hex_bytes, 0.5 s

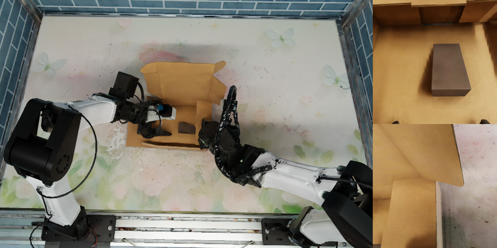R 81 775 299, -15 63 76, 96 29 -5, 50. L -54 824 315, 79 61 -4, -6 1 -100, 62. Camera 839, 0 93 36, 100 0 0

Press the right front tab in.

7887C783A6557FA5F3A8C800800800800800800546
